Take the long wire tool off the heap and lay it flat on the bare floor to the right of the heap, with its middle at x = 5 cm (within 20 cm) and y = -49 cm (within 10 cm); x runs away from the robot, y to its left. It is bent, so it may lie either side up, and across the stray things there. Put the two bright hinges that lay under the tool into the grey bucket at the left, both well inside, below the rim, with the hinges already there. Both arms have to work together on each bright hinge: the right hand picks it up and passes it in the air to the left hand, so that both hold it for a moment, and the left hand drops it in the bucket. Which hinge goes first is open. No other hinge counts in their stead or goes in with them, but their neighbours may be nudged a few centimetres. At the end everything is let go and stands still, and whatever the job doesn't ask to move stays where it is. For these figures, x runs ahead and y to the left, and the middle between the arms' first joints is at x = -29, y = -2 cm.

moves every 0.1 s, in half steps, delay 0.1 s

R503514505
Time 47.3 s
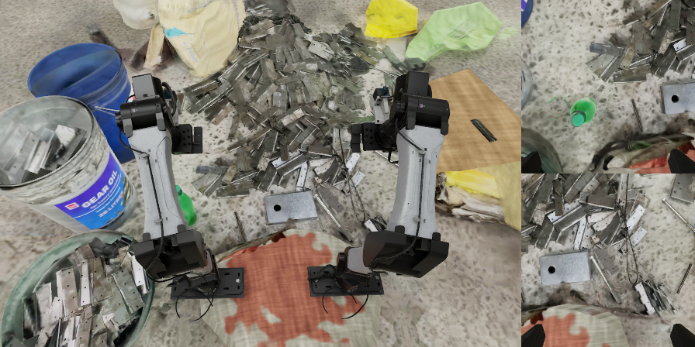C557 R570651369498589545600501502095 L447651367499590544600499505094

R507528507498498500500
R511552516496496499495
R516564523498494498495
R518570532498492498493
R520570536500490498495
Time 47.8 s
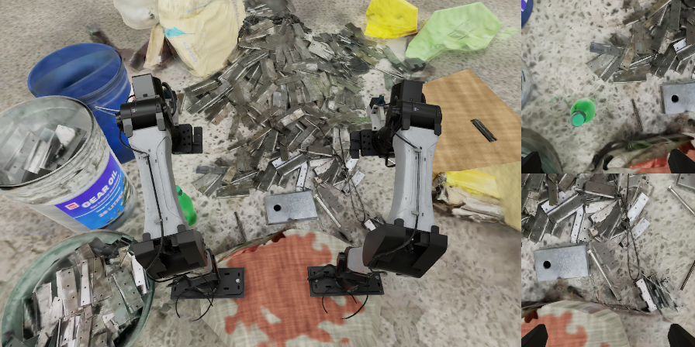C557 R572662370497593538600502503089 L447651367499590544600499505094

R519568540503490496493
R519574542502490498495
R517576542502490498494
R518576544502490498500
R518576544502488500494
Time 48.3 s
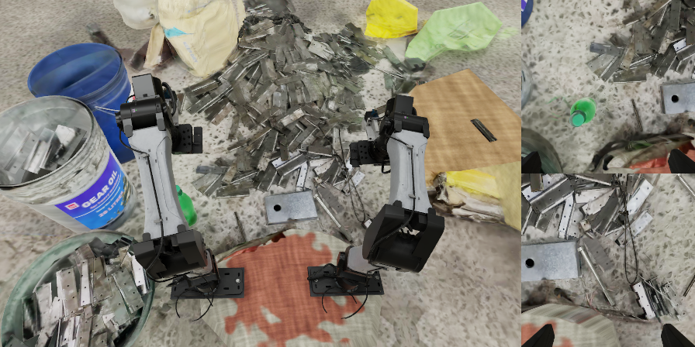C557 R576679374497594533600501507079 L447651367499590544600499505094

R519576542502488500495
R519576542502490500494
R517576540502488500500
R517576540502488500494
R517578540502490500495
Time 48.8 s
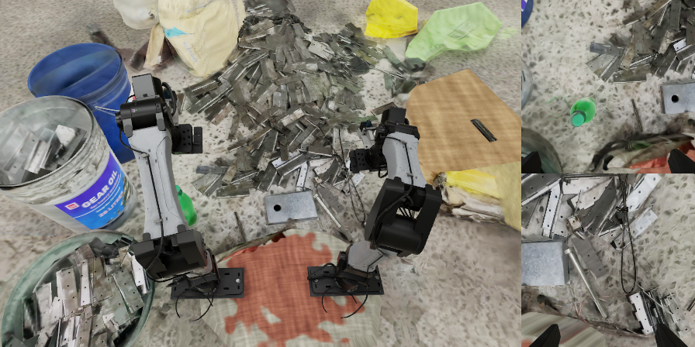C557 R580696380496596529599501511070 L447651367499590544600499505094

R515580537500490500493
R515580537500490500495
R518580536500490500494
R518580534500490500500
R518582534498490500494
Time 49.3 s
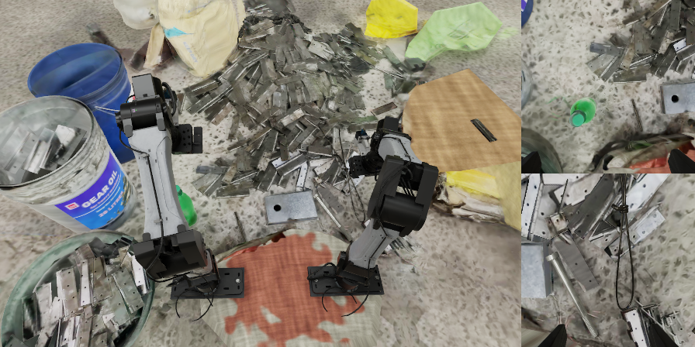C557 R583712385495597524599501515061 L447651367499590544600499505094

R518584532498490500495
R517584530498490500494
R519582530498490498500
R515576527502492498500
R514566525504494499500
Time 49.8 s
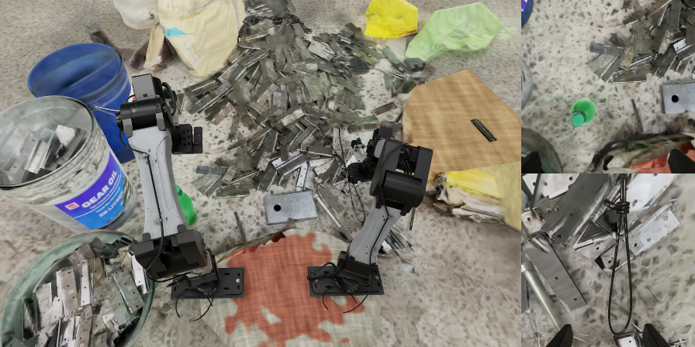C557 R585730389494598519598502520054 L447651367499590544600499505094

R514554523504496499500
R510536514
R506532509
R505528507
R503532505
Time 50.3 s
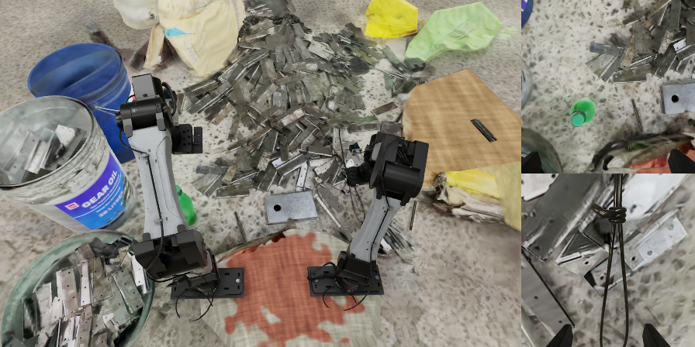C557 R587737392495598521598501521054 L447651367499590544600499505094

R502532500
R502530498
R502528498
R503528496
R501530494
